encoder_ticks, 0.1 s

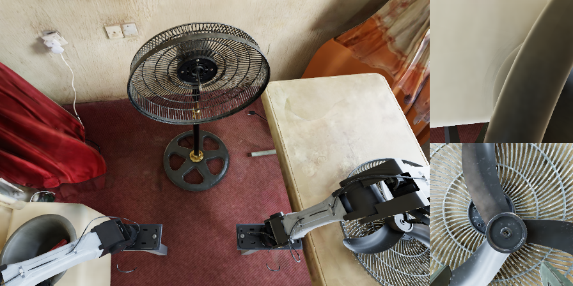R joints -77 115 104 -72 15 62, 55 -640 132, -22 -18 -96, -65 76 1, 87. L joints 126 145 63 -4 32 3, -133 561 -184, 39 36 -85, 74 43 52, 19. Camera -99 -42 842, 47 -1 -88, -1 -100 1
1178,3355,3235,1226,2217,2752,87,3483,3692,2765,1998,2408,2080,19

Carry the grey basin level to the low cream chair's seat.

1174,3362,3226,1221,2277,2753,88,3492,3740,2796,2023,2423,2063,0
